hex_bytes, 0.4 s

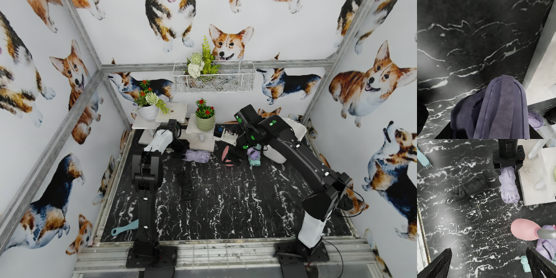R 67 614 445, -53 83 17, 27 -3 96, 90. L -134 845 600, 36 92 13, 25 -23 94, 50. Camera 901, -1 76 65, 100 2 0

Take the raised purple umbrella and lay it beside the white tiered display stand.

7FD7F98048008008000088347E087E800800800EAE
